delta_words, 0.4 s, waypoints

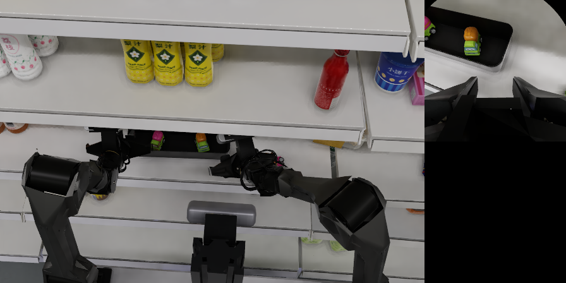R 53 1167 586, -27 77 58, 95 11 30, 42. L -217 1168 653, 12 56 82, -99 12 6, 25. Camera 1248, 0 88 48, 100 0 0

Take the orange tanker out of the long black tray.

R right 5 up 4 away 18 tipaway 5 cw 6 tipright 5 close 1 L left 3 up 7 near 12 tipnear 5 tipleft 1 open 1
